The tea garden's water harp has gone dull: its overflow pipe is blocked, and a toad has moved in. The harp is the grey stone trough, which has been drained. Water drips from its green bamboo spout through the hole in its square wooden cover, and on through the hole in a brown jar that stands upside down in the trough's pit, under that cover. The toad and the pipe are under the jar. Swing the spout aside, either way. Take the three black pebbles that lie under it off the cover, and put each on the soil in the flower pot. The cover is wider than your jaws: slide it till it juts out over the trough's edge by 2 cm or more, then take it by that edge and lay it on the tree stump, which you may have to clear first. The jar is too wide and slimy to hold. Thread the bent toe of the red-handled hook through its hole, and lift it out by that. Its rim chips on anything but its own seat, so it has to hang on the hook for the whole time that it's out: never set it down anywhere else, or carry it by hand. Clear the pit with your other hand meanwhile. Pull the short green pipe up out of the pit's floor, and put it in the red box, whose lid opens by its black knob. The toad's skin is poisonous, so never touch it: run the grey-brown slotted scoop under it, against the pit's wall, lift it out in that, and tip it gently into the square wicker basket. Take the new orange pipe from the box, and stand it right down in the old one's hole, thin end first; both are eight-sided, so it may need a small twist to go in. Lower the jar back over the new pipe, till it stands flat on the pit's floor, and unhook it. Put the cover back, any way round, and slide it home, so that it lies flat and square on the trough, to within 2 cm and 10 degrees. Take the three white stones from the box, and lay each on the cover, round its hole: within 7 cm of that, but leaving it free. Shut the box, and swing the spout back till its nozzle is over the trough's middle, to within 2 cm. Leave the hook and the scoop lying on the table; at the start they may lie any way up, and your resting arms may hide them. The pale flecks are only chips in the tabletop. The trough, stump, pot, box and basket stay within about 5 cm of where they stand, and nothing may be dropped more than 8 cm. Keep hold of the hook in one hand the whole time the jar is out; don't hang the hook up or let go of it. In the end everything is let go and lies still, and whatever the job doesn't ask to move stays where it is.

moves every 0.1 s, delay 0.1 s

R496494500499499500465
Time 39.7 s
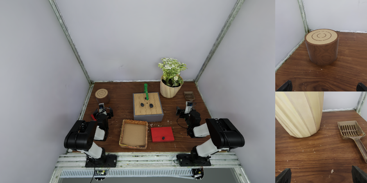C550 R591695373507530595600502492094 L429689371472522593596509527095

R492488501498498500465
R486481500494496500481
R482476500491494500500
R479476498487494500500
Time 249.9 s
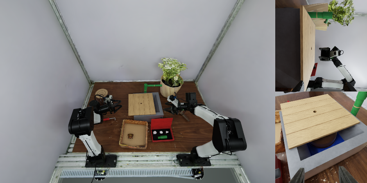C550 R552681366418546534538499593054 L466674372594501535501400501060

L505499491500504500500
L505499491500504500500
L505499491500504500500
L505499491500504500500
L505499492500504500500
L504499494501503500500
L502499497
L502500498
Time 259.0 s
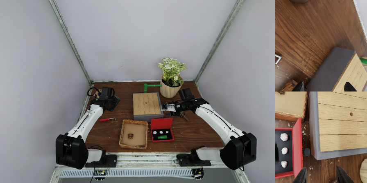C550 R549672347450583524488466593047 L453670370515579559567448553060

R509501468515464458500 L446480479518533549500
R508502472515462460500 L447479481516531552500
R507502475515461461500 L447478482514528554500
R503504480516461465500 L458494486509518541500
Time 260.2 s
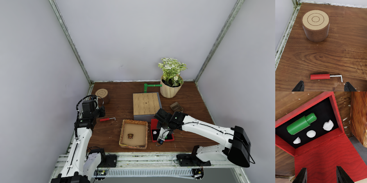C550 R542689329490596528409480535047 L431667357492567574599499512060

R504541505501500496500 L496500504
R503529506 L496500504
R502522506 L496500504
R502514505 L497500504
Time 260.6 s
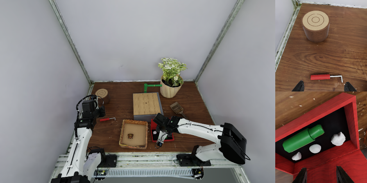C550 R543701329491596527408481535047 L431667357492567574599499512060

R504509503 L497500504
R505506502501500497500 L497500504
R507506501500500496500 L497500504
R508507500500500496500 L497500503
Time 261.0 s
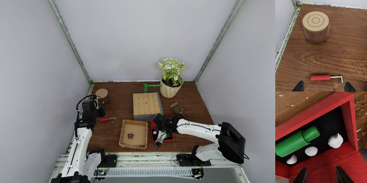C550 R541702330489595528409479535047 L430667357492566575599499512060

R508507499500500496500 L497501503
R509507499500500495500 L497501503
R509506500500500495500 L497501503
R508506500500500496500 L497501503
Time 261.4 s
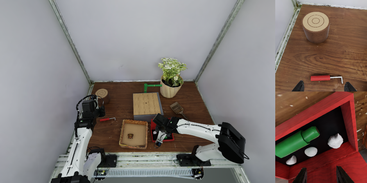C550 R541702330489595529409479535047 L430667357492566575599499512060

R508506499499500496500 L497501503
R508506499499499496500 L497501502
R508506499499499495500 L498501502
R508506499499500495500 L498502501
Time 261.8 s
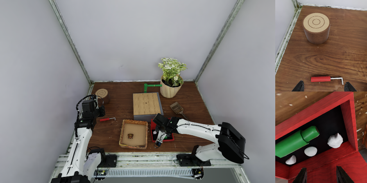C550 R541702330489595529409479535047 L430667358491565575599500512060

R508506499499500496500 L499502501
R508506499499500496500 L499502500
R508506499499500496500 L500502500
R508506498499500496500 L500502500
R508506498499500496500 L499502500
R507505498499500496500 L500502500
R507505499499500496500 L500502500
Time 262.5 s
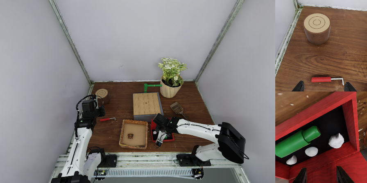C550 R542702330490595529409480535047 L430667358490565575599500513060

R507505499499500496500 L500502500
R507505499499500496500 L500502500
R507504499500500496500 L500502500
R506504499500500496500 L500502500
R506504499499500496500 L500502500
R506504498499499497500
R505503498499499497500
R505503498
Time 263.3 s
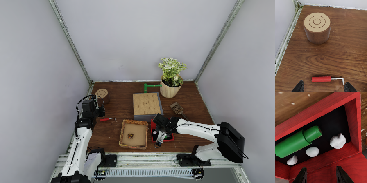C550 R542703331491595529408481535047 L430667358490565575599500513060

R505503498
R505503498
R505502498
R505503498
R505502498
R505502498
R505502498
R504502499
R505502499
R504502499
R504502499
R503502499
R503502499
R505505498
R507509497
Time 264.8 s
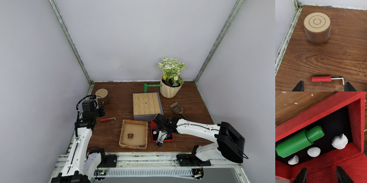C550 R543703330492596528408482534047 L430667358490565575599500513060

R506515497
R503516500
R499515503
R497514504
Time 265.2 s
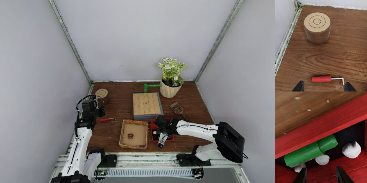C550 R546709328494596527407485535047 L430667358490565575599500513060

R496511504
R496508504
R497504504
R497502503
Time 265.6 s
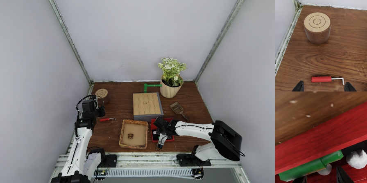C550 R545711329493596527408484535047 L430667358490565575599500513060

R498501502
R499501502
R500502501
hold
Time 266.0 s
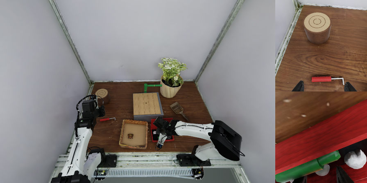C550 R545711329492596528408483534047 L430667358490565575599500513060

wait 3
R500501501500500500463
R500500501500500500463
R500500501500500500480
R500500501500500500487
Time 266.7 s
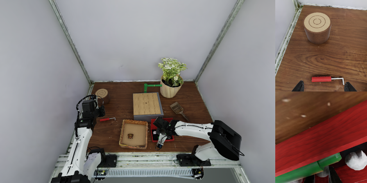C550 R545712329493596528408483534023 L430667358490565575599500513060

R499500500500500500487
R499500500500500500487
R506489495498501497490
R513478489495503495490
R516454487494513498490
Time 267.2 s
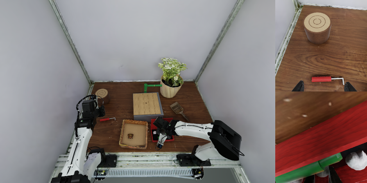C550 R546712329494596527407485535023 L430667358490565575599500513060

R513432489495523503490
R503416499497533511490
R498414505497539515490
R488432514496546520490
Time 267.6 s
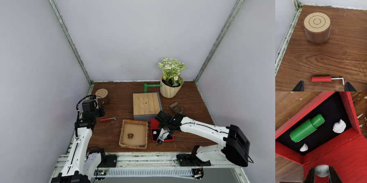C550 R546688331493596528420477556023 L430667358490565575599500513060

R480449521495550524490
R472469529493553525490
R466479536491553525490
R458484544491553526490
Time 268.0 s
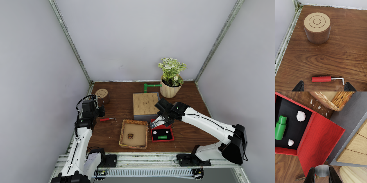C550 R540676339488594531456467583023 L430667358490565575599500513060

R453485550491553528490
R450488553491550527490
R449490554491547525490
R448490554492539522490
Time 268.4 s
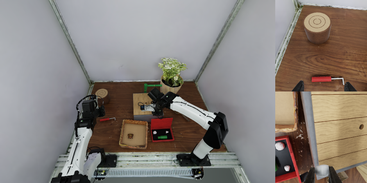C550 R527675354485594530509471595023 L430667358490565575599500513060

R449490553493533519490
R454495548494524515490
R460502543495518512490
R475512524495511506490
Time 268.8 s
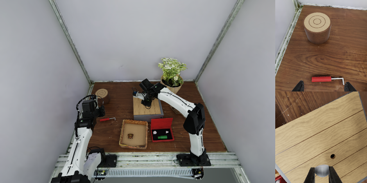C550 R509676374479593531543480588023 L430667358490565575599500513060

R488518509494506502490
R496516499494503500490
R496511499495502500490
R495507500496502501490
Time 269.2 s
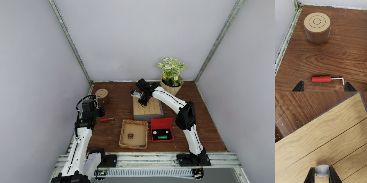C550 R507683376483595527546484587023 L430667358490565575599500513060

R494504501497502502490
R494502501498501502490
R494501501498501502490
R494501501498501502490
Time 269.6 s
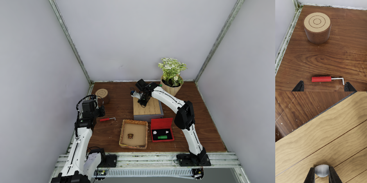C550 R507683376484595526547484587023 L430667358490565575599500513060

R494501501499501503490
R494501501499501503490
R495502501499501503490
R495501501499501503490
R494501501499501503490
R494501501499501503490
R494502501499501503490
R494501501499501503490
R495501501499501503490
R495501501499501503490
R494501501499501503524
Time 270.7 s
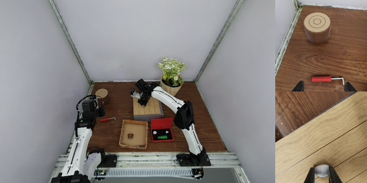C550 R507683376484595526547484587023 L430667358490565575599500513060

R495502501499501503524
R495502501499501503518
R495502501499501503500
R495501501499501503500
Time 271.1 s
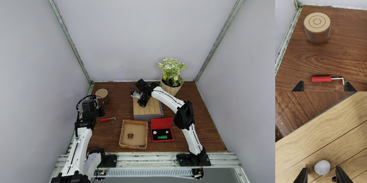C550 R507684376484595525546485587045 L430667358490565575599500513060

R494501501499501503500
R493487502503501506500
R492473503507501509500
R495465490509496512500
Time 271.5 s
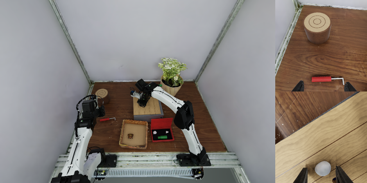C550 R506684376483595525547485587045 L430667358490565575599500513060

R498455477512492515500
R507457458511487515500
R510461450511484514500
R515471439509481512500
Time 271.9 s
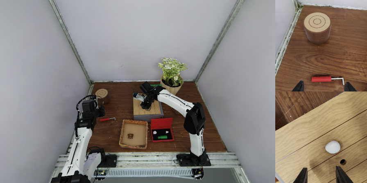C550 R514679364475593527542485589045 L430667358490565575599500513060

R517480431507479511500
R521484427506478510500
R522484426506478511500
R519489435507480511500
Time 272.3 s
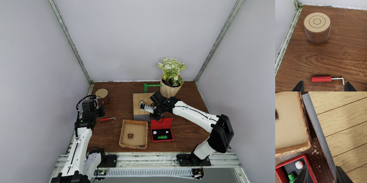C550 R524679343467591523528486595045 L430667358490565575599500513060

R516498442507481511500
R504514469507487510500
R494526492506493509500
R489535505505497507500
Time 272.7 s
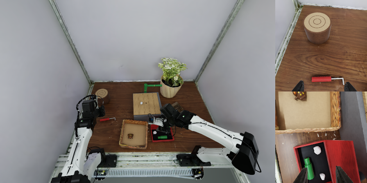C550 R534685326458589520514484598045 L430667358490565575599500513060

R489539507504498506500
R490535505503498505500
R490530505502498505500
R488517506503498506500
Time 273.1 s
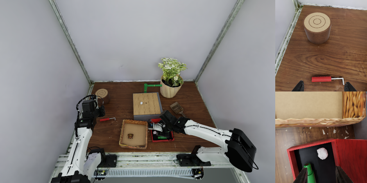C550 R535700325460590519513485598045 L430667358490565575599500513060

R487509507504498506500
R488499507504498506500
R489495506504498506500
R491494504503498505500
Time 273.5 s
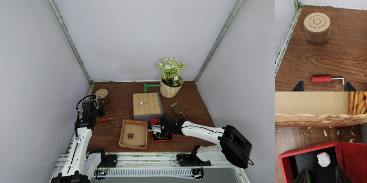C550 R533705326458589520513484598045 L430667358490565575599500513060

R493495502502498504500
R494495501501499504500
R494495501501499503500
R494495501501499503500
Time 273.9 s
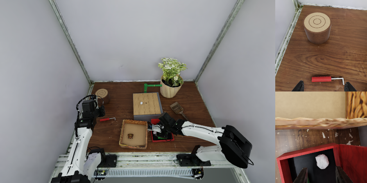C550 R533705326458588520513484598045 L430667358490565575599500513060

R494495501501499503500
R494494501501499503500
R494495501501499503500
R494495501501499503500
R494495501501499503500
R494495501501499503500
R494495501501499503500
R495495501501499503500
R496496500
R497496500
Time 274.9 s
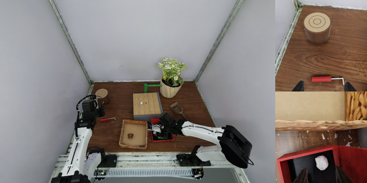C550 R532705326456588521512483598045 L430667358490565575599500513060

R498497500
R498497500
R498497500
R498497500
R499497500
R499497500
R499497500
R499497500
R499497500
R499497500
R499497500
R499502500
R499507500
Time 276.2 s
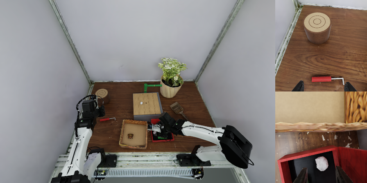C550 R532705326455587521512483598045 L430667358490565575599500513060

R499513500
R500518500
R500520501
R500520500
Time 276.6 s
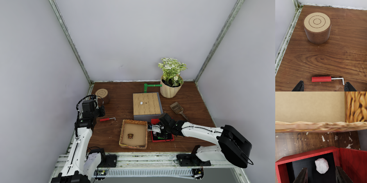C550 R532708326455587521513483598045 L430667358490565575599500513060

R499516501
R499513501
R499510501
R500508500
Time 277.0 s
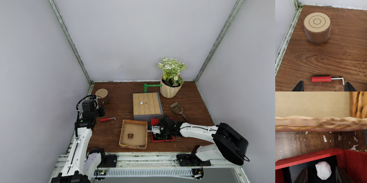C550 R532711326454586522513482598045 L430667358490565575599500513060

R501507499
R502507499
R503507498
R503507498
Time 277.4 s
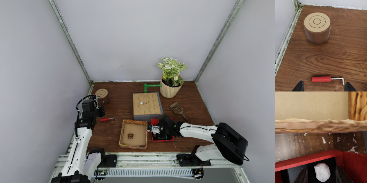C550 R531711327454586522513482597045 L430667358490565575599500513060

R503507498
R503507497
R502507497
R502507498
R502506498
R502505499
R502505498
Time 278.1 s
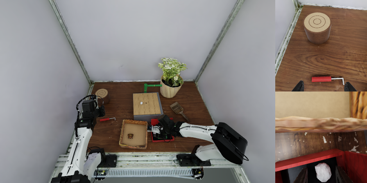C550 R531711327454586522513482598045 L430667358490565575599500513060

R502505499
R502505498
R502505499
R501505499
R501505499
R501505498
R502504499
R502504499
R502504499
R503505498
R505507497
R505507497
R505506498
R503503499
R503502500
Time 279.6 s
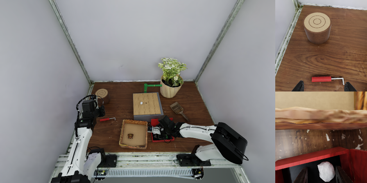C550 R532713326454586521512483598045 L430667358490565575599500513060

R503502500
R503502500
R503502500
R503502500
R502502500
R502502500
R502501500
R502502500
R502501500
R502502500
R502501500
R502501500
R502502500500500499464
R502501500500500499464
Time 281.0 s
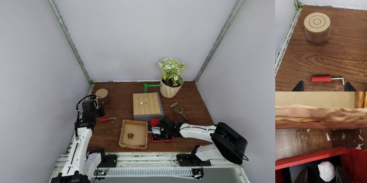C550 R533713326454586521512483598029 L430667358490565575599500513060

R502501500500500499480
R501501500500500499487
R501501500500500499487
R501501500500500499487
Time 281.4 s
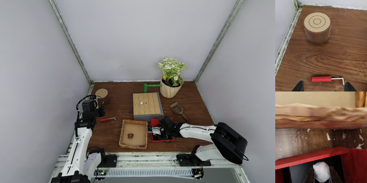C550 R533713326454586521512483598023 L430667358490565575599500513060

R507493495497500496490
R513484490495500494490
R520464489493503492490
R524446492493506491490
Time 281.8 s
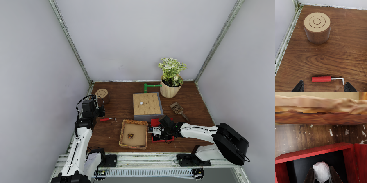C550 R535711324457589518511486598023 L430667358490565575599500513060

R523430500495510493490
R525426502496512493490
R522428513496516494490
R517431525497519495490
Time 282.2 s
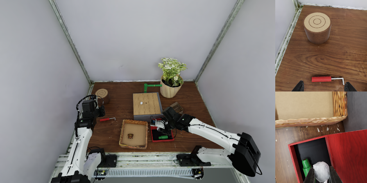C550 R537688327459589521519485597023 L430667358490565575599500513060

R507444546498523495490
R498460561498525495490
R491482570497523494490
R487493573497521495490
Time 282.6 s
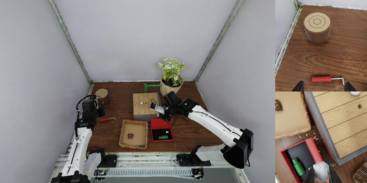C550 R536669343466589530538484591023 L430667358490565575599500513060

R484500572498519495490
R482503571498517496490
R480506567499514496490
R480509565499512497490
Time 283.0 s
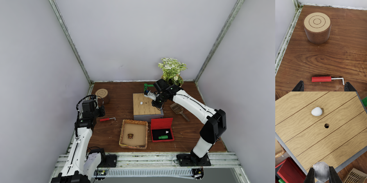C550 R526670370475591532553485583023 L430667358490565575599500513060

R482515555499510497490
R484520547499508497490
R493524526496505496490
R499524512495504495490
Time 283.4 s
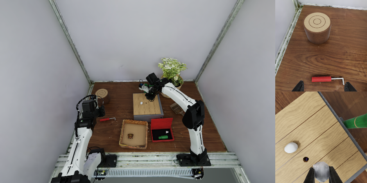C550 R518677386478592532558485580023 L430667358490565575599500513060

R504520502495503495490
R504515502496503495490
R503511503497503496490
R503510503497502496490
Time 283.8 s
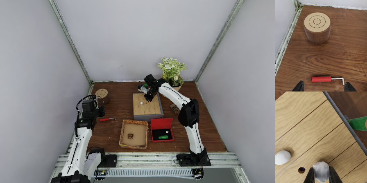C550 R518682386482594528558487581023 L430667358490565575599500513060

R503507502498502497490
R503504502499502498490
R503502503
R503502503
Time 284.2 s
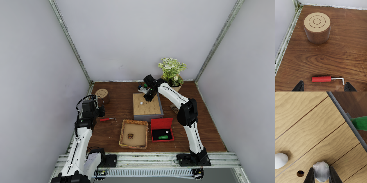C550 R518683386483595526558488581023 L430667358490565575599500513060

R503502503
R503502503500502498490
R503502503500502498490
R503502503500502498490
R503502503500502498490
R503502503500502498490
R502501503
R502501502
R502501501
R502502500
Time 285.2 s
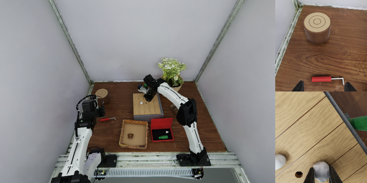C550 R519683387484595527558487580023 L430667358490565575599500513060

R501501500
hold
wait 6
R501501500500500500518
R501501500500500500518
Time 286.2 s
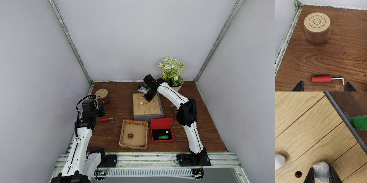C550 R519683387485595527559487580025 L430667358490565575599500513060

R501501500500500500514
hold
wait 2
R499489501504499502500
R499476502508498503500
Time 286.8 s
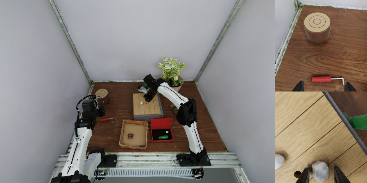C550 R519684387485595527559487580039 L430667358490565575599500513060

R506468490511486498500
R513459478514474492500
R522462460513461484500
R528468451512454479500
